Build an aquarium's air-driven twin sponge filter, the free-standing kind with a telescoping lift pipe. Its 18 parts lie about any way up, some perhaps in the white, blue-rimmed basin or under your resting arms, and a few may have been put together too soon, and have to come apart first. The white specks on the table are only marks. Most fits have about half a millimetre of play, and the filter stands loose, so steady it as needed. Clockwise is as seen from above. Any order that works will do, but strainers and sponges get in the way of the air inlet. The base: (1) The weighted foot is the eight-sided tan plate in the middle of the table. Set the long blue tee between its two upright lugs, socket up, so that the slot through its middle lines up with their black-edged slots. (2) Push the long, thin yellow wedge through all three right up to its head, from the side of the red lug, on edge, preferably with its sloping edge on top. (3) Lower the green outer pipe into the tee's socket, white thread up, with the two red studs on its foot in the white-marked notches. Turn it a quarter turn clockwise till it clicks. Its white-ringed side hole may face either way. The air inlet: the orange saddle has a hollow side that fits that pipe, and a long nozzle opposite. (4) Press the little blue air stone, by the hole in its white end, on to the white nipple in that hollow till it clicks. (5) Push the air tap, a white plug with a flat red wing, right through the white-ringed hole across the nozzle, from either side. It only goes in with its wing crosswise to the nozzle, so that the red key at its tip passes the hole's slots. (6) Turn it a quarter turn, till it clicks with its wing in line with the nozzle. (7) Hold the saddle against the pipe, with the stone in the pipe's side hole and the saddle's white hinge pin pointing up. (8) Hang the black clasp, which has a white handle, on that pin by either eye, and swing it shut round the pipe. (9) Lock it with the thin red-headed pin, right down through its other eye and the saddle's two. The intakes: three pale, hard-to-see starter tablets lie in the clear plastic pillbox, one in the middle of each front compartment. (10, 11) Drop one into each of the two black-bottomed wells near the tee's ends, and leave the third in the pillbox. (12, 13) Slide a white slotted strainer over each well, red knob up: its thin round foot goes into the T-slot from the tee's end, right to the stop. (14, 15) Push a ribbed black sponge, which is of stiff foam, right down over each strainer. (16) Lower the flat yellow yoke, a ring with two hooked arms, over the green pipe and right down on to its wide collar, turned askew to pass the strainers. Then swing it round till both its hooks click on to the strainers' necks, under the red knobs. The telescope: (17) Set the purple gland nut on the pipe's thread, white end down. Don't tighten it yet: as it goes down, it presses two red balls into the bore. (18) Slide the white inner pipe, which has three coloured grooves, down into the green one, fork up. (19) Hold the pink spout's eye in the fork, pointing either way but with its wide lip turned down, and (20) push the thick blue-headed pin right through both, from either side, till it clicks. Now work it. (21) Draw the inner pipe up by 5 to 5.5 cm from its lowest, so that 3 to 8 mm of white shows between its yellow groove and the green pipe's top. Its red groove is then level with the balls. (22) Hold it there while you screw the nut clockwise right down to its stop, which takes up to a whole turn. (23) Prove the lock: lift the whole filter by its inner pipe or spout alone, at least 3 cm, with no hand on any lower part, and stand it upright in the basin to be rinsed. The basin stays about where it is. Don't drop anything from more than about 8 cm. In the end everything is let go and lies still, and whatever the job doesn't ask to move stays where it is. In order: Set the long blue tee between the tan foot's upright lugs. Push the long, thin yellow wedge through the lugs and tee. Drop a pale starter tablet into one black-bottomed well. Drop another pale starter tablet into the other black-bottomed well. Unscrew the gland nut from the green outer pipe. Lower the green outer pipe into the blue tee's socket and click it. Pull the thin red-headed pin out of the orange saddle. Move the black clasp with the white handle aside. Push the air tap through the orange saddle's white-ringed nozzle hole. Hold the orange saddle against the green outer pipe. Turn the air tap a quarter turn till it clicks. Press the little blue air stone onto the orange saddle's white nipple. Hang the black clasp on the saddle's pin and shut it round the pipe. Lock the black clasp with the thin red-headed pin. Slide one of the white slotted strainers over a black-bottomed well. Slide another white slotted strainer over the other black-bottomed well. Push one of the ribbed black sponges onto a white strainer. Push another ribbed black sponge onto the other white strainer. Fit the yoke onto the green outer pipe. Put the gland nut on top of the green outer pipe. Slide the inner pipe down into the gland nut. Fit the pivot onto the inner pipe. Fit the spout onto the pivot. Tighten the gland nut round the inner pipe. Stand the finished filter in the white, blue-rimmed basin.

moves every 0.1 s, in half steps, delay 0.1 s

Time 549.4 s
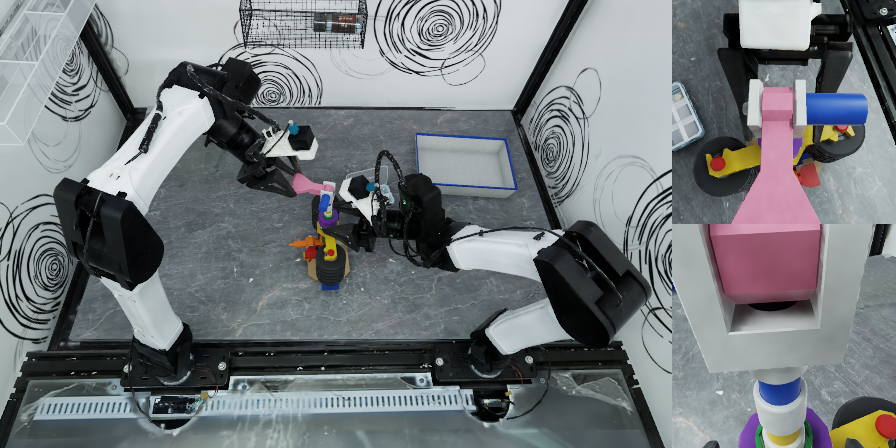C558 R499669361405525518519505598058 L486648365567573487480501402041

R501504472495442503500
R504506474493442502500
R506506478493446502500
R505508483496448502500
R505508483497450503500
